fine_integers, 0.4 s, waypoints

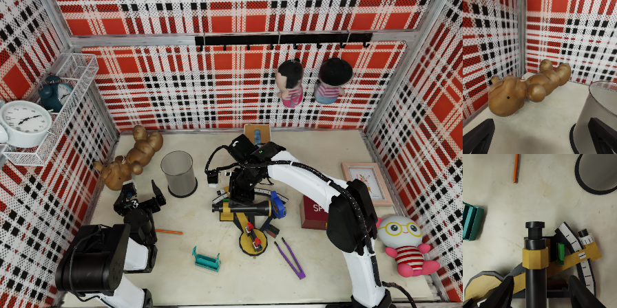R 327 52 138, -1 43 -90, 100 -4 -2, 56. L 357 357 153, 94 33 -5, 33 -94 8, 93. Camera -124 52 898, 64 0 -77, -1 -100 -1
32720,5211,13812,-20111,-19288,-4288,5638,35713,35695,15313,-21106,-4356,-20364,9338

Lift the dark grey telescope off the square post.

32166,6658,8636,-20176,-19521,-4502,5774,35712,35696,15316,-21105,-4356,-20366,9336
